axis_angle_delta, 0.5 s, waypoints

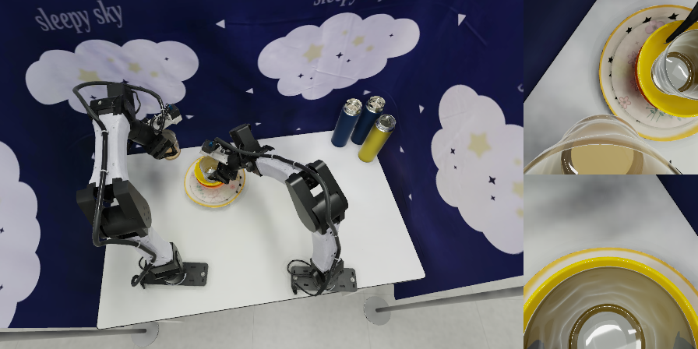R 331 134 106, 11 79 -61, 99 -15 -1, 72. L 347 267 213, 28 -30 -91, -71 -70 1, 71. Camera -135 -46 937, 47 2 -88, 4 -100 0

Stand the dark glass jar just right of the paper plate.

right position: 0.3 0.3 0.1; rotation: 0.84 -0.49 -0.20 1.0; gripper: 5.0
left position: 0.0 0.0 0.0; rotation: -0.86 0.26 -0.43 0.2; gripper: 4.5
